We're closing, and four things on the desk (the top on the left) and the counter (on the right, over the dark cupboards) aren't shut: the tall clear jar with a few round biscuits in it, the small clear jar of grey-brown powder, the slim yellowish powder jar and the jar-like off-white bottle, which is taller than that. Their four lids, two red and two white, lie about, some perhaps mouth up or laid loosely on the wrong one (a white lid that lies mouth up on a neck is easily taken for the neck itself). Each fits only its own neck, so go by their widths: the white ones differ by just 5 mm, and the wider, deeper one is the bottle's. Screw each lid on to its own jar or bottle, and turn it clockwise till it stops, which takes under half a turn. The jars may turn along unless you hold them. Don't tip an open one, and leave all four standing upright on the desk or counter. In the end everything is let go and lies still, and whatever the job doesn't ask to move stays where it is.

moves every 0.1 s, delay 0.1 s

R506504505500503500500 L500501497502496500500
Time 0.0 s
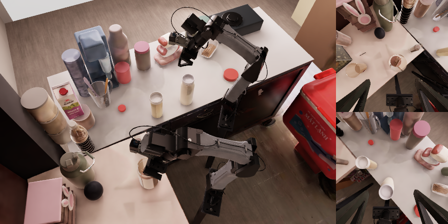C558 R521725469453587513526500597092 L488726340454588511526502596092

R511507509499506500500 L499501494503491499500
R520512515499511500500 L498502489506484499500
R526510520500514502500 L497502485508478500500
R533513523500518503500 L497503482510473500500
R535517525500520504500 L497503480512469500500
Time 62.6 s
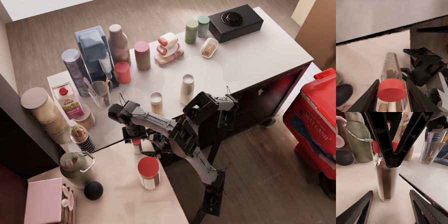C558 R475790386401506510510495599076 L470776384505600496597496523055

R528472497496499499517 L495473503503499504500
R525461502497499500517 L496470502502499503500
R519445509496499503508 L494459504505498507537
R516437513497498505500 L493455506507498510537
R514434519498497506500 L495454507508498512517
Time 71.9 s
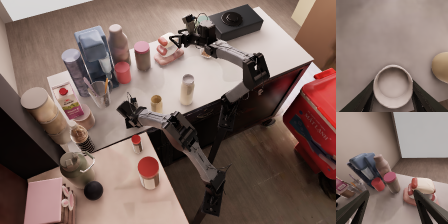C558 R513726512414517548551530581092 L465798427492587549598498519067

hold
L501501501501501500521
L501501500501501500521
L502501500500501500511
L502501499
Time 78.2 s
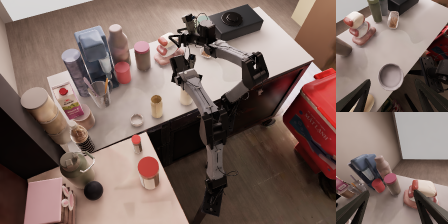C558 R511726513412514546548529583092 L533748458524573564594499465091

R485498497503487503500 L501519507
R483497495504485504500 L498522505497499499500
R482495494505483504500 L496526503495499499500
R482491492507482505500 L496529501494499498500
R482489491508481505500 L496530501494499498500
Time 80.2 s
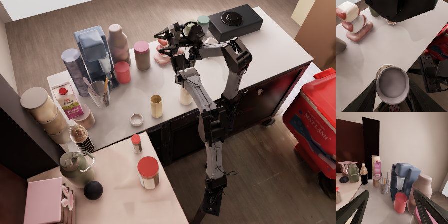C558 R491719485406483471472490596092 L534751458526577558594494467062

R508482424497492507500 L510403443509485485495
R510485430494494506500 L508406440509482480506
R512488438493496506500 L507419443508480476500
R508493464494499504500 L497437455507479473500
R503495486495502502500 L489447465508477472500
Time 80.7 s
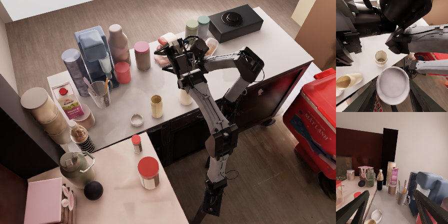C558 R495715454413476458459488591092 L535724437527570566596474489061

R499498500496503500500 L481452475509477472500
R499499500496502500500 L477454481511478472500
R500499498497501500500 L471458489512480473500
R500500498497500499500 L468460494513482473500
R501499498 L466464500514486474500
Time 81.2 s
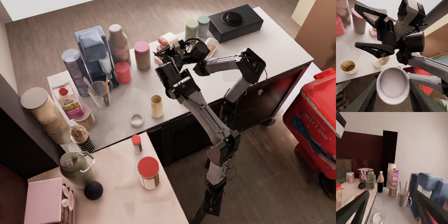C558 R495714453412474460461490592092 L520712430523555580581444515061

R501498498 L463469506514488474500
L461478512512492474500
L461484514511495474500
L465488517511498476500
L469490518511501478500
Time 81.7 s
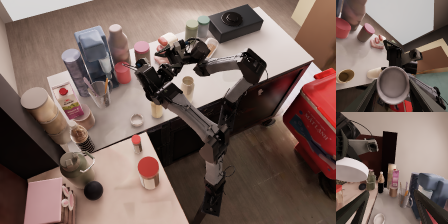C558 R495713453412473460461491592092 L500706436520535592559421517061

L475495519509504479500
L479499520507506479500
L484503520506507481500
L488504519505508483500
L494503515504508486500
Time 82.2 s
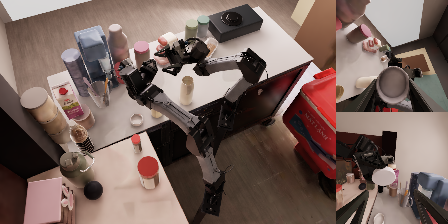C558 R495714453412473460461492592092 L487712447528520594538408508061

L498501512503508489500
L503494506503506493500
L504488501503505497500
L505484498503503500500
L504485498503503501500
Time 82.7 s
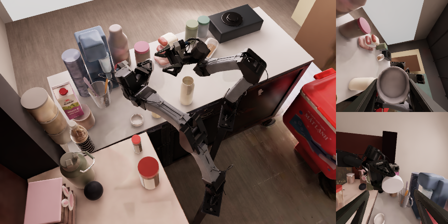C558 R495714453412473460461492592092 L485716451535515593526404506061

L504487498503502502500
L504487498503502502500
L503489499502502502500
L502490499502501502500
L501494499
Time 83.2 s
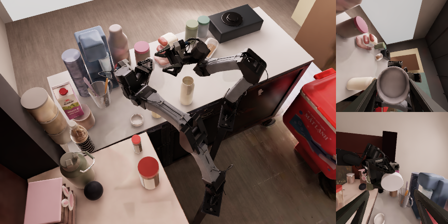C558 R495714453412473460461492592092 L486713451537513592526404503061

hold
L500502500
L500502500
L500502500
L500502500
L500502500
L500503500
L500502500
L500502500
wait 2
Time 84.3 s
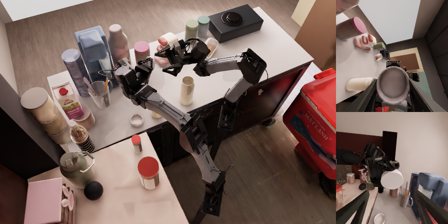C558 R495714453412473460461492592092 L486713451537513592527404502061

hold
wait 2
R498502500500500502500
R496504500500499503500
R490505499
R484509499497499498500
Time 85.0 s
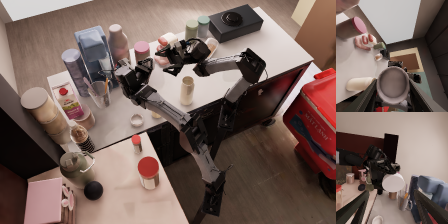C558 R495713452414471459461488591092 L486713451537513592527404502061

R480502497
R478494497
R477488499500503501500
R479485501501504503500
R483487503501505504500
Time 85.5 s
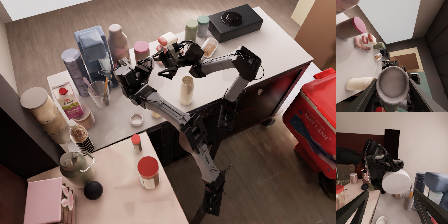C558 R489715448414474456456493590092 L486713451537513592527404503061

R486490504501505503500
R490493506501504503495
R492492507501504503495
R493492507501503503493
R494491506501503503493
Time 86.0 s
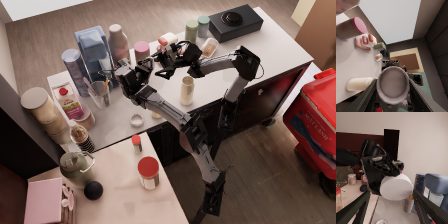C558 R487714447413473458458493590087 L486713451537513592527404503061

R494491506501503503493
R495494505501502503493
R497497503501502502493
R498499502500501501493
R500498501500500500493
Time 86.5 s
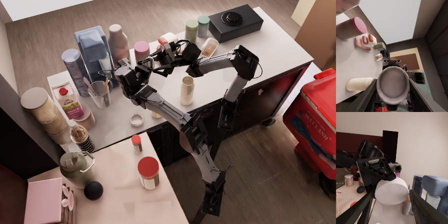C558 R485713449413472459460492591073 L486713451537513592527404503061

R500499500500500500493
R500499500500500500493
R500500500500500500493
R501500500500500500493
R500500501500500500493
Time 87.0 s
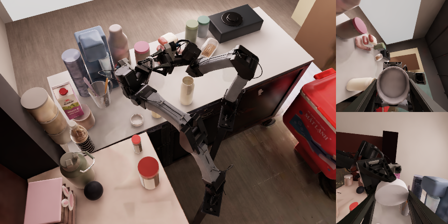C558 R485712449413471459460491591062 L485713451536513592527404503061

R500500501500500500495
R500500500500500500495 L500500500500501500516
R500500500500500500506 L500501500500501500516
L500500500501501501509
hold
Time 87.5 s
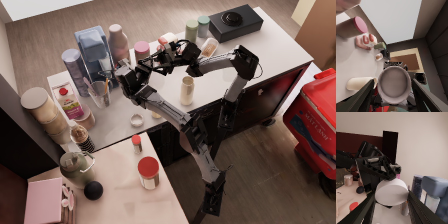C558 R485712449413471459460491591061 L486713451537513592526404504076

R502501501 L498499499
R504502502 L496498497
R509503503 L493497494
R514506505 L488495490
R515508509501501497500 L486496486501497504515
R514509510502503495500 L485501485500494507515
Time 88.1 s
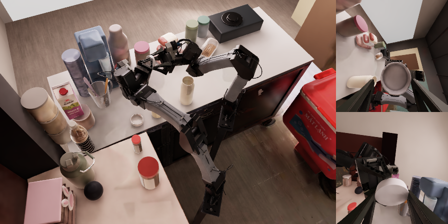C558 R486712451413470461462489592061 L485713448537514592526404504080

R510507511506505493500 L491511484498489510507
R507506512509508492500 L496512482497484515500
R504501512514509493500 L501510480497480522500
R502490512519510495500 L502510480497477527500
R500484511524510495500 L504518482496474530500
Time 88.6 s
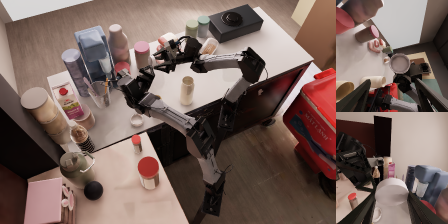C558 R487718456406488468468494595061 L484720441520522596538408513091

R499483509527510494500 L505528485494472531500
R499484506531508493500 L509538489493471532500
R499485502534506491500 L509541489492470532500
R500487497538502489500 L508544487491469531500
R500487494541498488500 L508545486491468531500
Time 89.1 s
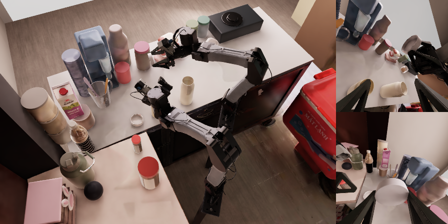C558 R486717459405519477473476593061 L492734436481525595566431532091

R499494493543493485500 L508546484490467529500
R498503493543489482500 L508549482489466527500
R499511492544484480500 L507549480488467524500
R500514491543479479500 L506550479486467522500
R501519490542474478500 L503558482483468518500
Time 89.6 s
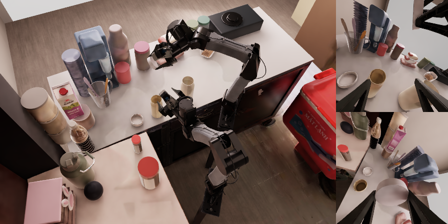C558 R488719454420558483448450569061 L503750433444516582572461557091

R502523490540470477500 L503565484481469515500
R502532490536467475500 L500563487481470514500
R501538490533465473500 L499559489482472513500
R500548490527464471500 L496554492484474511500
R499556489522465470500 L495546497487476511500
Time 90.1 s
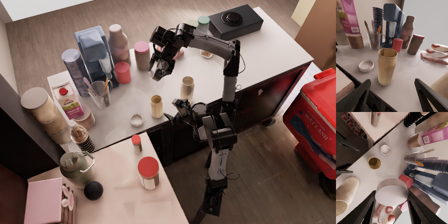C558 R491731447458590490410460518061 L507774431420516558557488581091

R498570490516468468500 L495533501493479509500
R498580490511472467500 L496528501495482508500
R499557494506481477500 L497516499497488505500
R501528498503489489500 L498509499498492503500
R503502499501494498500 L499503500500495502500
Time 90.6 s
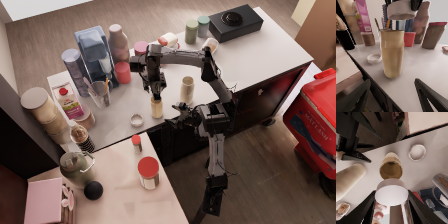C558 R490758444501600498402501481061 L506787432409512540541502591091

R503495498500497500500 L500503502500497501500
R503495497 L501504502
R503496496 L502505503
R503497496 L502505503
R503497497 L501504501
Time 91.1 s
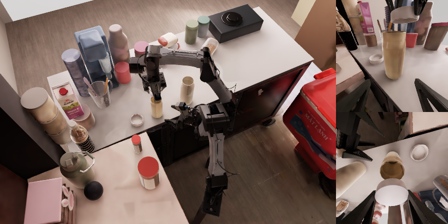C558 R490759444502600500402502478061 L506787432408510538538502592091

R502497498
R502497498
R501498498
R501498498
R501498498
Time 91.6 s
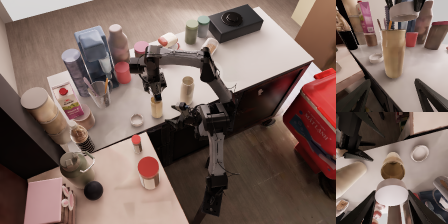C558 R490758444502600500403502478061 L506787432408510537538503593091

hold
hold
hold
hold
hold
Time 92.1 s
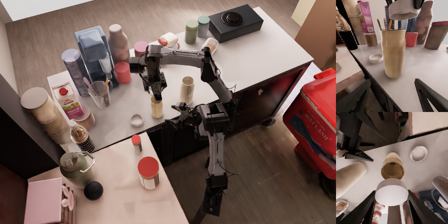C558 R490758443502600499403501478061 L506787432408510537538503593091

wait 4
R501502498501500503500
R501503496502499507500
R502502493502499506500 L497499503
R503501491502500502500 L493497505501500501500
R501504490 L485498509501500502500
R500508490 L478500511501500504500
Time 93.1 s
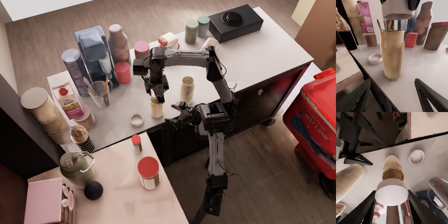C558 R492758440497600499403497475061 L506787433408510537538502593091

R500509493 L470502511501500504500
R499508496 L468504510499501505500
R499508500502502501500 L472504509499501504500
R499508503502502501500 L476503509499502504500
R499509504 L483501507499502503483
